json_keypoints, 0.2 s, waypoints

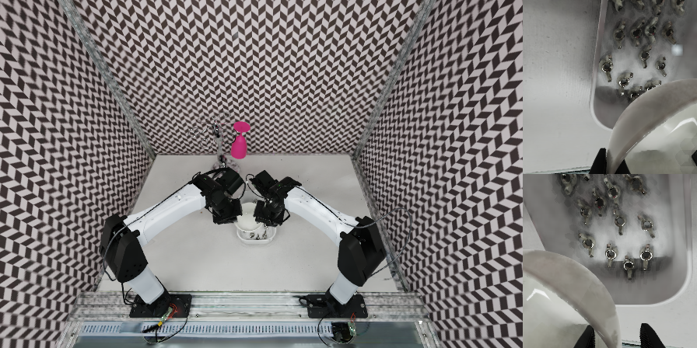R 251 -51 146, 6 28 -96, -19 -94 -29, 34. L 257 54 150, 5 -25 -97, 20 -94 26, 6. Camera -117 -49 878, 63 1 -77, 0 -100 0
{"right": {"points": [243.8, -84.2, 260.7, 255.8, -25.4, 153.4, 245.5, -75.6, 138.0]}, "left": {"points": [250.8, 84.8, 266.4, 259.1, 42.2, 153.8, 253.9, 66.4, 147.2]}}

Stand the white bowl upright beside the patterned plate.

{"right": {"points": [243.9, -84.2, 260.7, 252.6, -41.1, 148.6, 248.8, -59.9, 142.9]}, "left": {"points": [250.6, 84.6, 266.4, 258.5, 45.0, 153.0, 254.3, 63.8, 147.9]}}
